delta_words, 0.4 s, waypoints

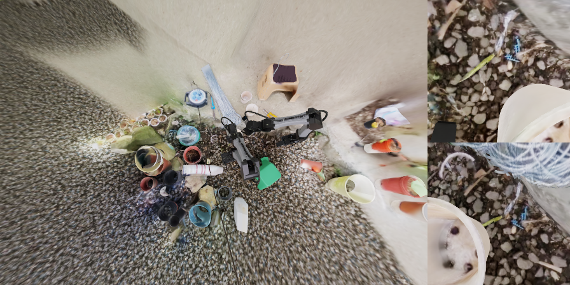R 255 989 340, -41 89 21, 73 19 65, 50. L 153 1035 290, 6 96 28, 85 -20 48, 6. Camera 1327, 0 97 23, 100 0 0

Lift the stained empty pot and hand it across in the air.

R left 3 up 6 away 2 tipaway 1 cw 1 tipleft 1 open 1 L left 2 up 3 away 8 tipaway 2 ccw 1 tipleft 1 close 6
